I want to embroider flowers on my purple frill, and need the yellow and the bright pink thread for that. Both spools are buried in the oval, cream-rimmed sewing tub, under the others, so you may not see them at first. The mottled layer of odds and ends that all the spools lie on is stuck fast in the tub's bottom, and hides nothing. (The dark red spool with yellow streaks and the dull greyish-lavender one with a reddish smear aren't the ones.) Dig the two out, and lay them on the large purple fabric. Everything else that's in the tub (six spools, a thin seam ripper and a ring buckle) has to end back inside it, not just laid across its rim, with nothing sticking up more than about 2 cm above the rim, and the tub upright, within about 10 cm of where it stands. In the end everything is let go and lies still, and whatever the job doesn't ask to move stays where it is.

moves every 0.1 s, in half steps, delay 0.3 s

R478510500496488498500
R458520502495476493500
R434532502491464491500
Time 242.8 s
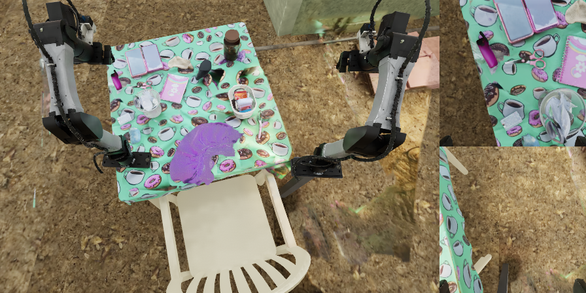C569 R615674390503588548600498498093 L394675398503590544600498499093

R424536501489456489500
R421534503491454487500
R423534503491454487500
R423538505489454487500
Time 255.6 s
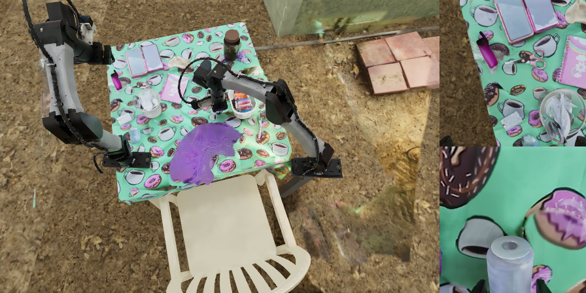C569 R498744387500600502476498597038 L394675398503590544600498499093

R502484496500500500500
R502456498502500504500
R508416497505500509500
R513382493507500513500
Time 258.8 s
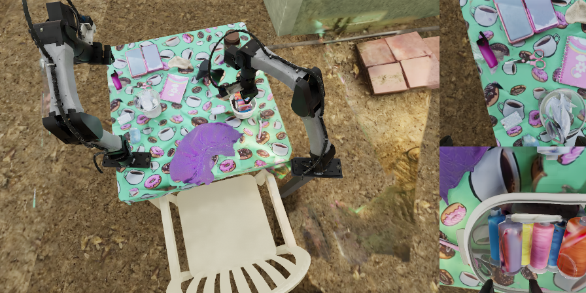C569 R528724386504599485477515596027 L394675398503590544600498499093

R502506498
R500506498
R500506500
R500504500
R500504500
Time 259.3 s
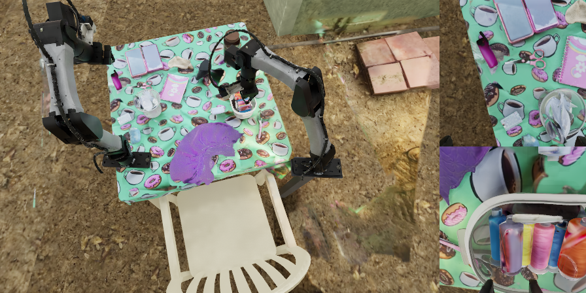C569 R528724386504599485477516596027 L394675398503590544600498499093

hold
R500504500
R500504500
hold
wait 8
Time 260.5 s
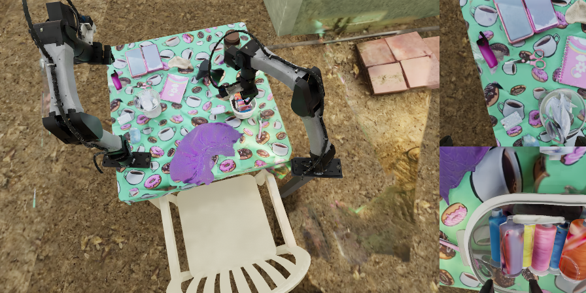C569 R529724386505599485477516596027 L394675398503590544600498499093

R494514499502500500500
R490526499504500502500
R490528501
R492528501
R490522501504502504500
R494524499
R492516499
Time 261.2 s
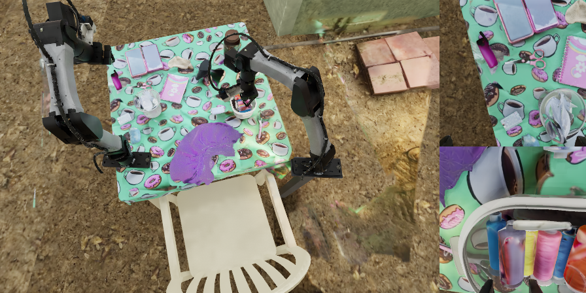C569 R529728385505599484477517596027 L394675398503590544600498499093

R492512499
R492510497
R497514494502500502500
R497512494
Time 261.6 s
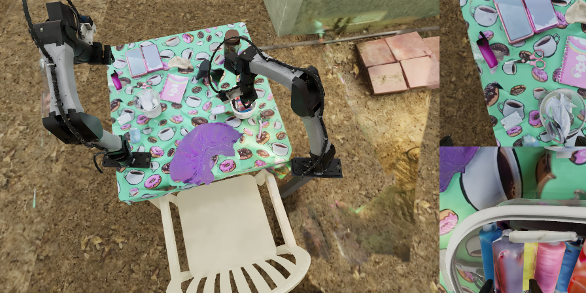C569 R529732385505599484477517596027 L394675398503590544600498499093

R494506495
R492500497
R492498497
R492498497
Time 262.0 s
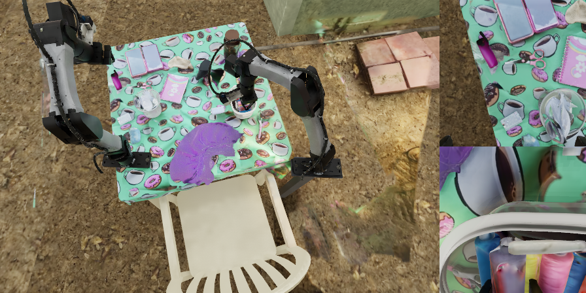C569 R530734385506598483478518596027 L394675398503590544600498499093

R492498497
R492498497
R492498497
R492498497
R494498497
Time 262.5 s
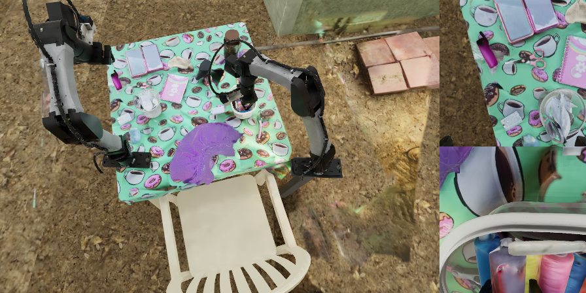C569 R530735385505599484478517596027 L394675398503590544600498499093

R496498498
hold
hold
hold
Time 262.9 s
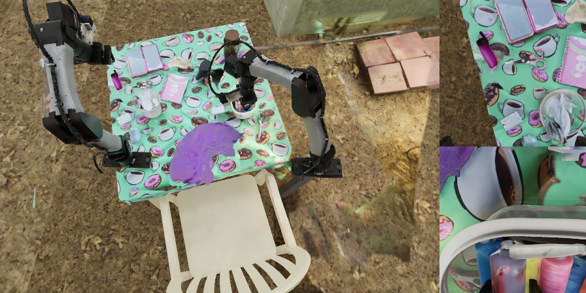C569 R529735384505599485477516596027 L394675398503590544600498499093

R500500498500500500481
R500500498500500500481
R511492495496500496489
R523482492495500491489
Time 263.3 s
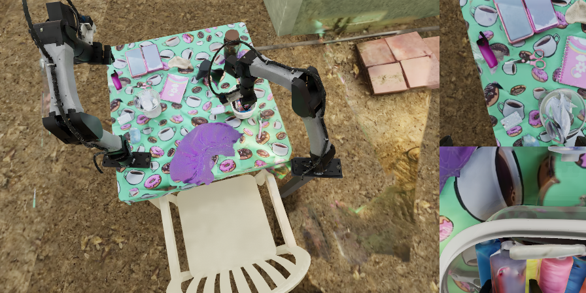C569 R529735384504599485477516596024 L394675398503590544600498499093

R518456498495500493489
R512432505496500496490
R486424523504502502490
R465438531510502505490
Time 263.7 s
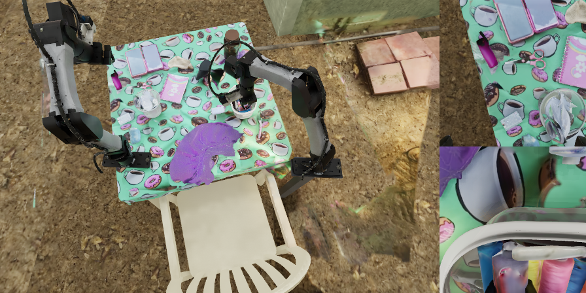C569 R529734384505599485477516596020 L394675398503590544600498499093

R455460532510502505490
R445488529512502505490
R437504528515502507490
R439510530517502508490
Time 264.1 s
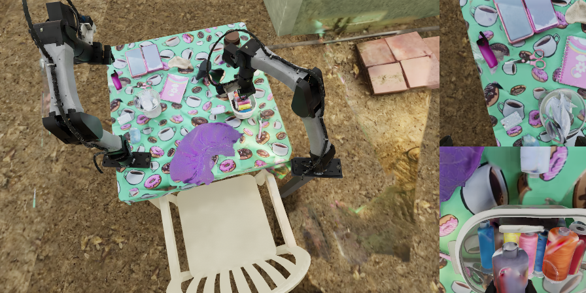C569 R523722388498600491476508597020 L394675398503590544600498499093

R430512540523504510490
R423514549527506513490
R427516549527506513490
R440542542521506508490
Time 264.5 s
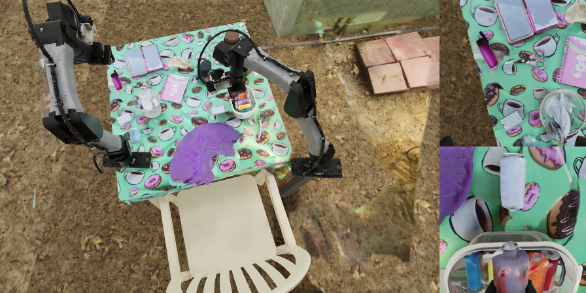C569 R512721390492600497475500597020 L394675398503590544600498499093

R452564538516506502490
R469564533510506499490
R481582528505506492490
R492590525501504488490
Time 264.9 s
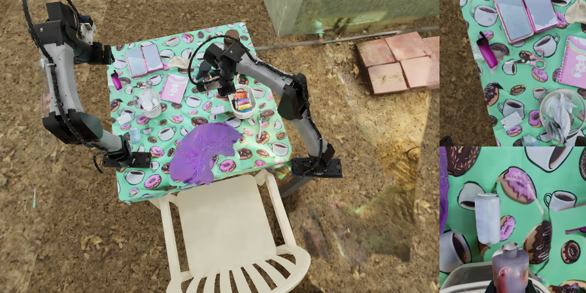C569 R500724394485599508476489596020 L394675398503590544600498499093

R496578522501504488490
R498570520499504488490
R498554520501502492490
R496538522504502496490
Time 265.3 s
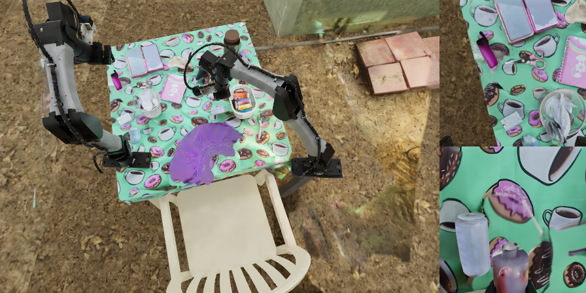C569 R498736395488599506476491597020 L394675398503590544600498499093

R498532520504502496490
R500528520504502496490
R502530516503502494490
R504526516503502494490
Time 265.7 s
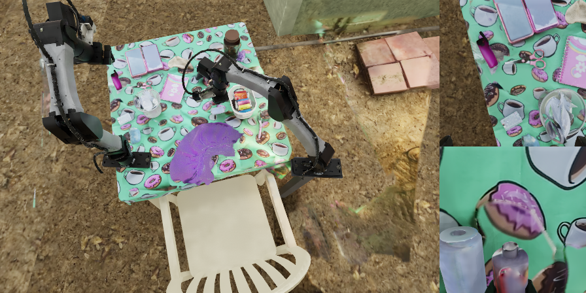C569 R497741396490599505476492597020 L394675398503590544600498499093

R504520516504502496490
R502512516504502498514
R502510516504502498511
R507510515504502496508
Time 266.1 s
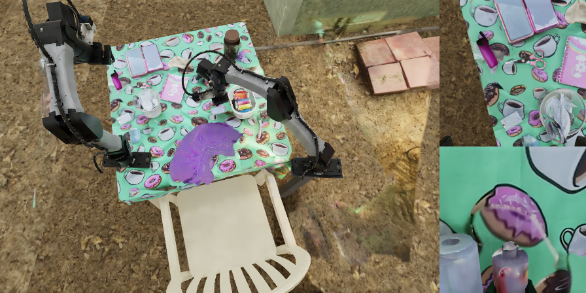C569 R497744396491600505476493597020 L394675398503590544600498499093

R507510515
R505510513
R503508510
R504480504504502502500
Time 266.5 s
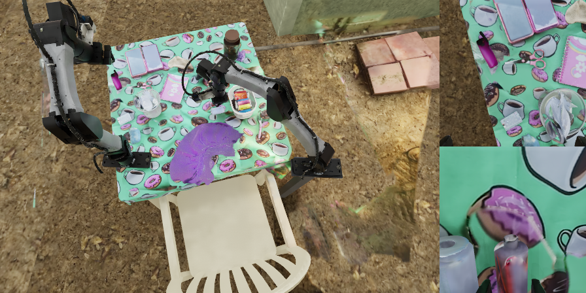C569 R497744397491599506476492597031 L394675398503590544600498499093

R506450499505500507500
R513412493505500509500
R521372488507500511500
R538346485505500509500
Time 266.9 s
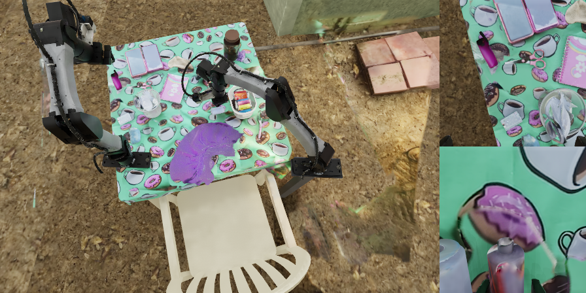C569 R497746397493600507476492597031 L394675398503590544600498499093

R560342480502500504500
R585384476495500493500
R601426473489500485500
R587462472487498485500
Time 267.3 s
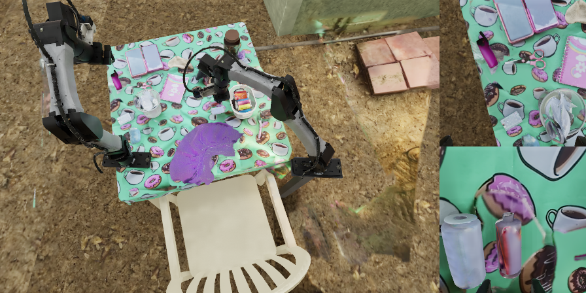C569 R500731396490599509477489597031 L394675398503590544600498499093

R583482468487496485492
R573484469491496491492
R569478470495494493495
R556468481
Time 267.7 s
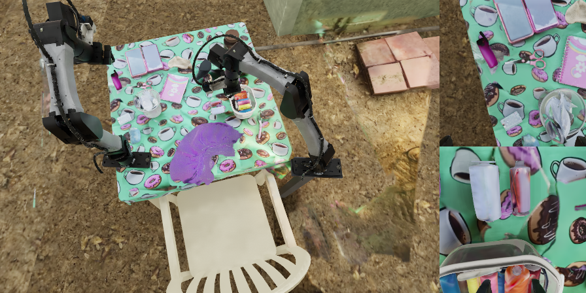C569 R512725394497600504479495598027 L394675398503590544600498499093

R533464491504496504500
R525472490504496504500
R521480490502496504500
R525486486
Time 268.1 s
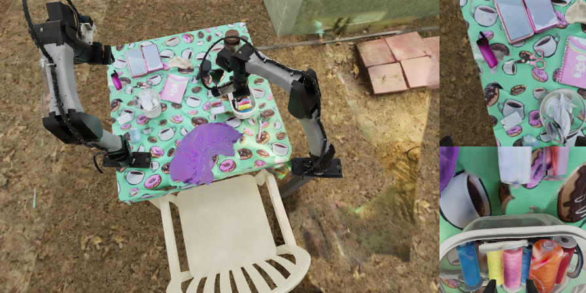C569 R521726390502600500478500598023 L394675398503590544600498499093

R525482490
R523480492
R521478492502496504500
R521478490
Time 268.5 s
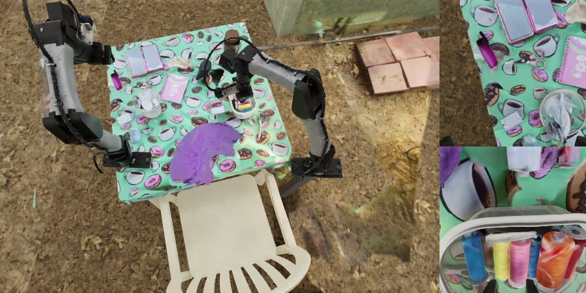C569 R524727389503600499478501597023 L394675398503590544600498499093

R517478492
R515478491
R509476493
R509474495
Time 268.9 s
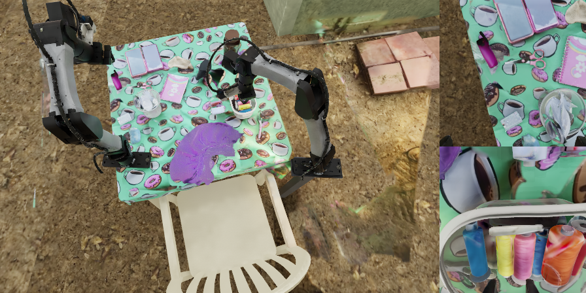C569 R527727388503600499477502597023 L394675398503590544600498499093

R509474493
R509474493
R507478495
R504486496
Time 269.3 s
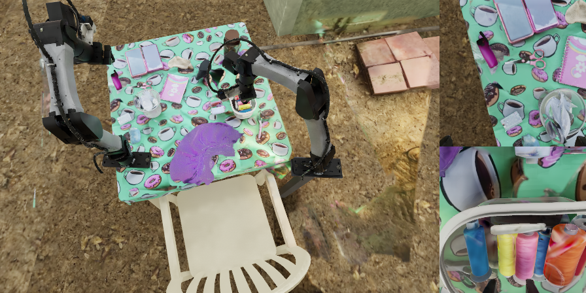C569 R527728388503600499477502597023 L394675398503590544600498499093

R505498494
R505506494
R503506494
R500504496
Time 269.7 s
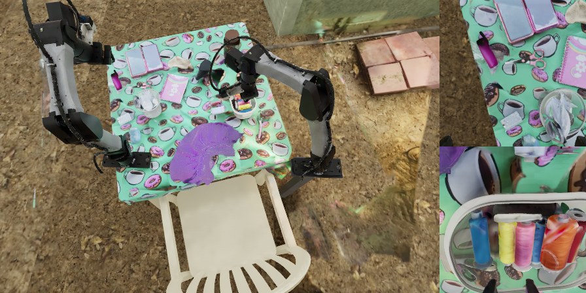C569 R528724388500600502476499597023 L394675398503590544600498499093

hold
hold
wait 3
R498516500502502500500
R496532502502504502500
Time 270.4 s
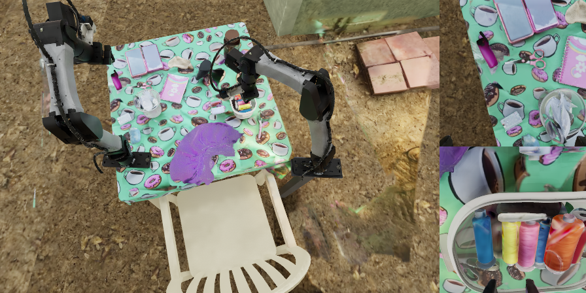C569 R528724387501600500476500597023 L394675398503590544600498499093

R496544502
R491542505506506505500
R487524509507506507500
R485520511507504507500
R485516513507504507500
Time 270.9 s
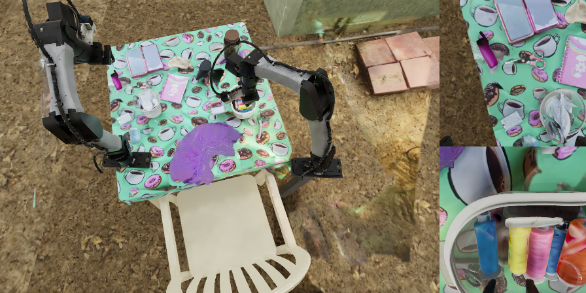C569 R530730386503600498476503597023 L394675398503590544600498499093

R487520511506502505500
R489516509506502505500
R491516507504502504500
R493518505
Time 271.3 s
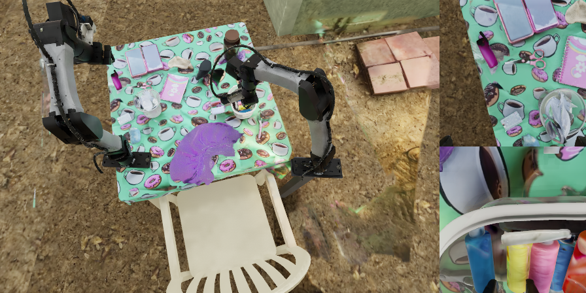C569 R530734386502600499477502597023 L394675398503590544600498499093

R494520503
R494522503502502502500
R496524502
R496522502
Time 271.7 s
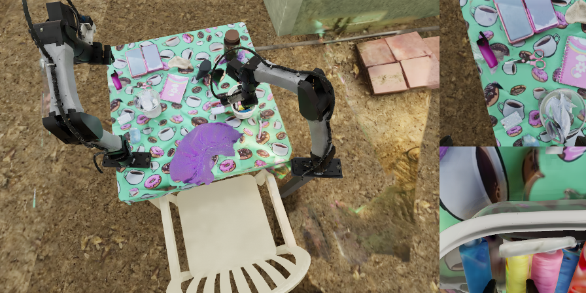C569 R529736386501600500477501597023 L394675398503590544600498499093

R496518504
R494514503
R494514503
R494514503
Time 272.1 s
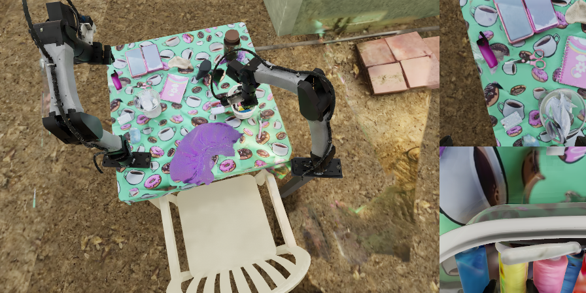C569 R529737386501600500477500597023 L394675398503590544600498499093

R496512504
R496512504
R498508502
R498506502
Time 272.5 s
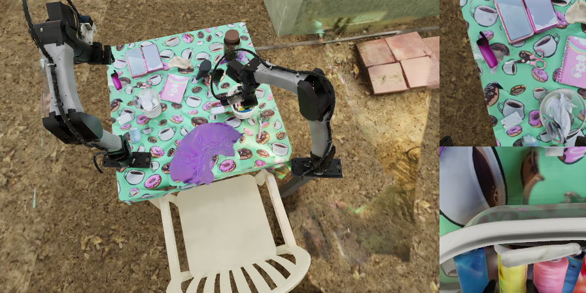C569 R529737386501600500477500597023 L394675398503590544600498499093

R500506500
R500506502
R500506502
R500504502
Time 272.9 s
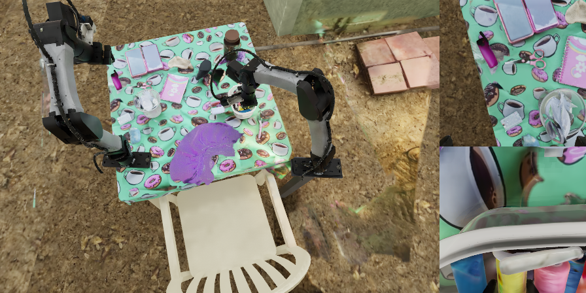C569 R529738386501600500478500598023 L394675398503590544600498499093

R500504500500500498486
R502502500500500498486
R513494495497500494492
R527482491493500491493
R521450492495500491493
R517418492497500494490
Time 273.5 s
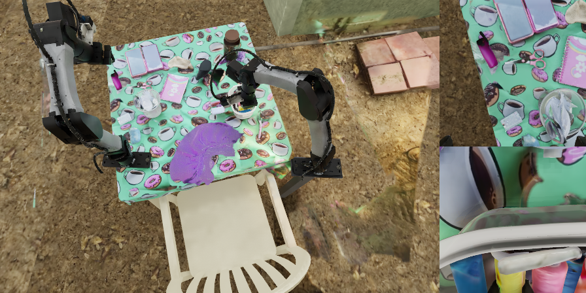C569 R529738386501600500478500598017 L394675398503590544600498499093

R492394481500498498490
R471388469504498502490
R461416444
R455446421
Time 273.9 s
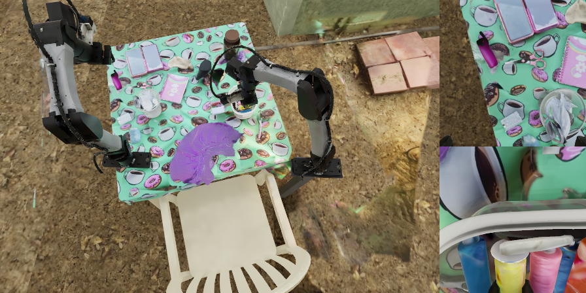C569 R529733387502600499479502598017 L394675398503590544600498499093

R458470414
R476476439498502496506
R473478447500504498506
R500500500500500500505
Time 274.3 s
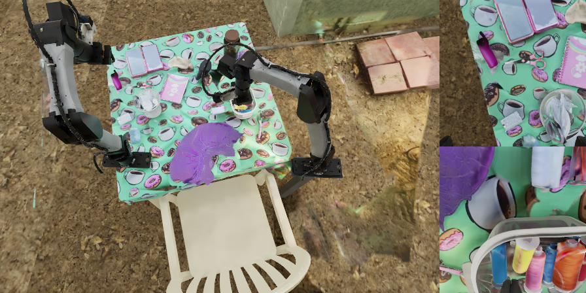C569 R520724380500600500477500597002 L394675398503590544600498499093

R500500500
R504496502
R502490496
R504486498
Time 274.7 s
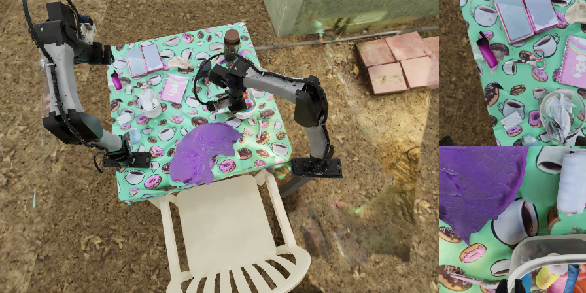C569 R516725374501600499477501597008 L394675398503590544600498499093

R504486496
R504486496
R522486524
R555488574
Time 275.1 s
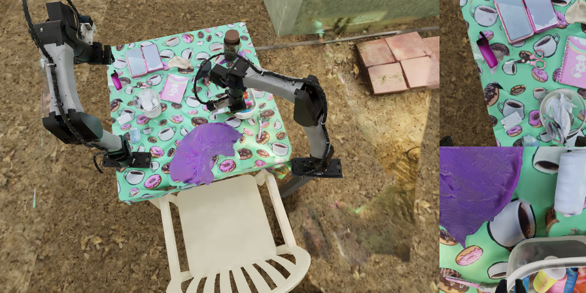C569 R516726374501600500477501597008 L394675398503590544600498499093

R571488593502498500500
R559488574
R529488531502494500500
R500488496502488500500
R493488489500490500500
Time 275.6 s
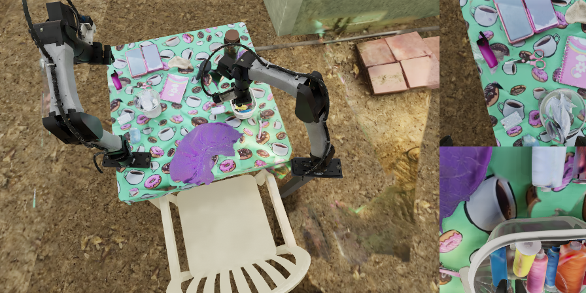C569 R524726385501600499480501598008 L394675398503590544600498499093

R497488492500492500500
R498488496
R498488496
R498488498
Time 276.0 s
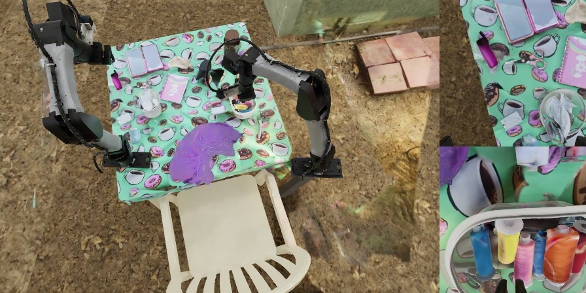C569 R526726387501600500479501598008 L394675398503590544600498499093

R498492498
R500494498
hold
hold
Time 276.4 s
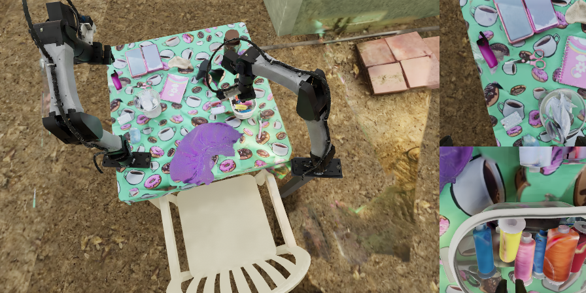C569 R525725387501600500477501597008 L394675398503590544600498499093

hold
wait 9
R491496507502504516516
R485496511503508528516
R485496511501508532508
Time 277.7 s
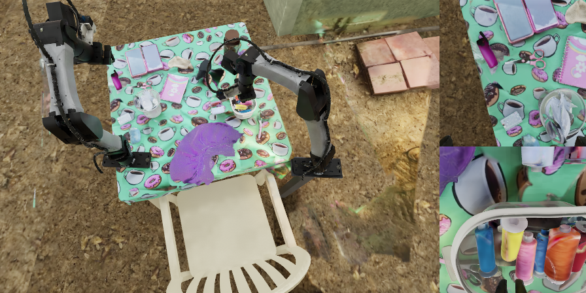C569 R526725386502600499476501597008 L394675398503590544600498499093

R483496510498510538500
R485500511496512544500
R492506501492512539500
R492504497491510535500
